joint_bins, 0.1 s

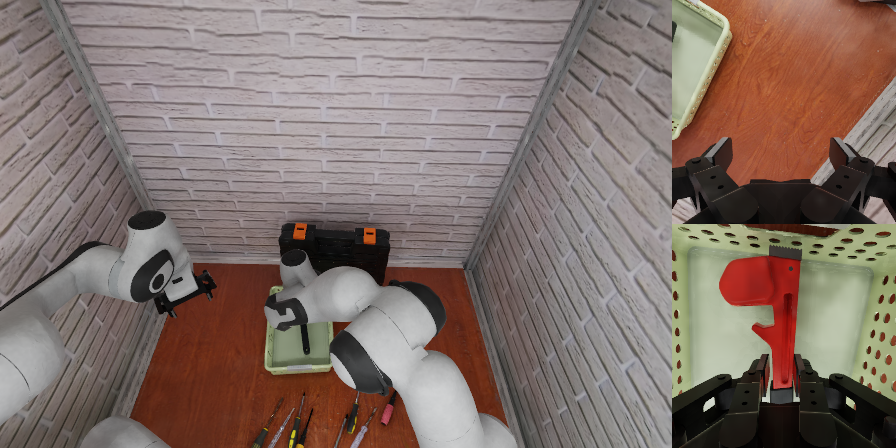R joints 3 30 -9 -115 7 144 -23, 483 56 58, 0 -2 -100, 19 -98 2, 21. L joints 34 -37 28 -147 18 113 88, 370 326 314, 0 0 -100, -57 82 0, 85. Camera -121 -52 1157, 69 0 -73, 2 -100 1

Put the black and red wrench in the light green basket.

128 129 128 128 128 129 128 1 128 128 128 128 128 128 128 255
